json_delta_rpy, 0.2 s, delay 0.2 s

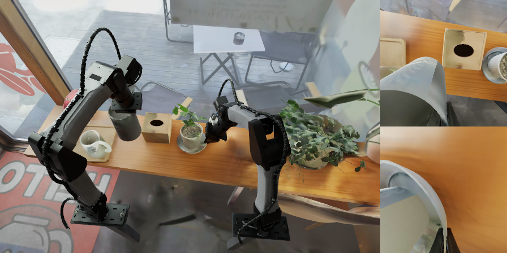R 342 -94 33, -11 45 -89, -4 -89 -45, 5. L 320 199 255, 27 -1 -96, 10 -99 4, 8. Camera -170 -44 888, 57 3 -82, 7 -100 1

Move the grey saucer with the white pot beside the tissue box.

{"right": {"position": {"x": -0.5, "y": -0.1, "z": 0.2}, "rotation": {"roll": -0.1, "pitch": -0.1, "yaw": 0.0}, "grip": 0.00}, "left": {"position": {"x": -14.0, "y": -18.3, "z": -8.1}, "rotation": {"roll": -0.1, "pitch": 0.1, "yaw": -3.0}, "grip": 0.00}}
